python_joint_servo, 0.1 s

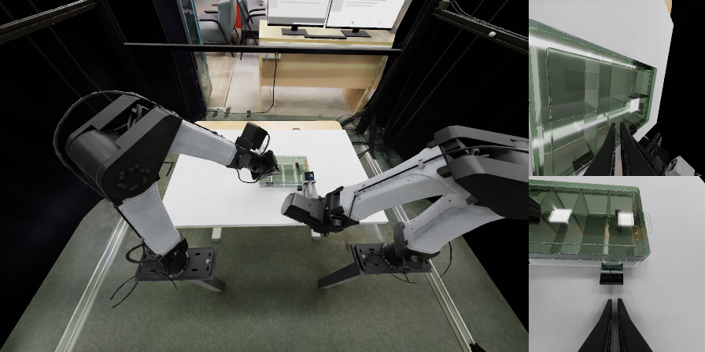R joints 72 98 34 -8 44 62, 200 -81 16, 73 0 -68, 2 -100 3, 9. L joints -37 100 49 1 20 -56, 298 12 63, 28 -64 -72, 8 -73 68, 8. Camera -109 81 571, 60 -4 -80, -3 -100 2
right.servo_j([1.251, 1.710, 0.602, -0.140, 0.770, 1.083])
right.gripper.move(0.009)
left.servo_j([-0.649, 1.737, 0.854, 0.017, 0.351, -0.973])
left.gripper.move(0.008)

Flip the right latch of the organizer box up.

right.servo_j([1.252, 1.699, 0.602, -0.135, 0.776, 1.085])
left.servo_j([-0.650, 1.767, 0.833, -0.024, 0.341, -0.973])
